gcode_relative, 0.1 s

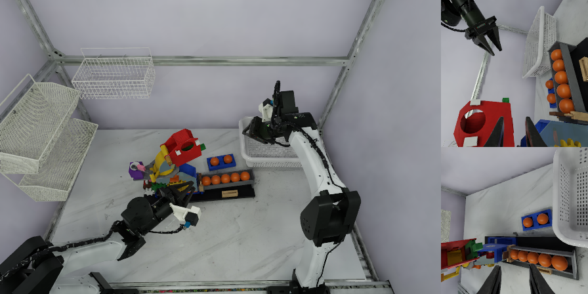R 465 -158 276, 49 53 -69, 6 -81 -58, 30. L 288 40 213, 69 -72 -2, -17 -14 -98, 22. Camera -120 -41 891, 65 -2 -76, -2 -100 1

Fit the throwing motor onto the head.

T1 G91 G1 X-1.1 Y-12.3 Z-6.3 A-2.6 B-1.3 C-2.9 S39.2
T2 G91 G1 X0.0 Y0.0 Z0.0 A0.0 B0.0 C0.0 S20.9
